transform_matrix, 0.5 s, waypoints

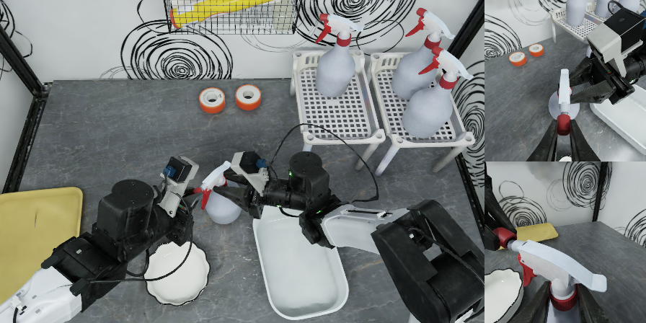R 354 34 153, 25 95 -16, 97 -26 -3, 32. L 301 83 207, 69 -52 -51, -59 -81 3, 15. Camera 6 1 845, 50 -1 -87, -2 -100 0
right matrix: 0.066 0.965 0.253 0.354 0.147 -0.260 0.954 0.034 0.987 -0.026 -0.159 0.153; gripper: 0.032
left matrix: 0.425 -0.589 0.687 0.301 -0.281 -0.807 -0.519 0.083 0.861 0.027 -0.508 0.207; gripper: 0.015

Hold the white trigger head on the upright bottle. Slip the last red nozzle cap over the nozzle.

right matrix: 0.064 0.967 0.248 0.354 0.146 -0.255 0.956 0.034 0.987 -0.025 -0.158 0.154; gripper: 0.025
left matrix: 0.424 -0.590 0.687 0.305 -0.273 -0.806 -0.525 0.080 0.863 0.035 -0.503 0.210; gripper: 0.007
